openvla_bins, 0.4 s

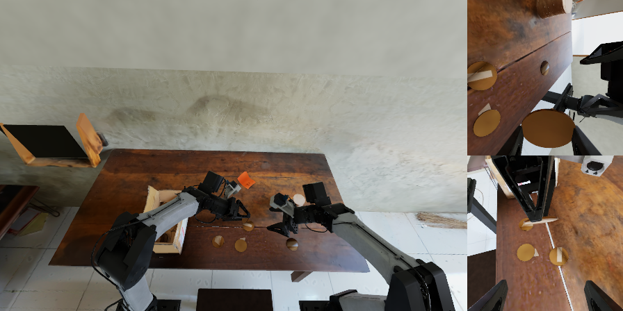R 141 233 744, -81 27 52, 25 -65 72, 77. L 38 231 760, 82 46 35, 54 -41 -74, 48. Camera 867, 3 -67 -74

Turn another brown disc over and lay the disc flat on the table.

112 111 117 139 85 147 210 129 121 118 103 150 85 113
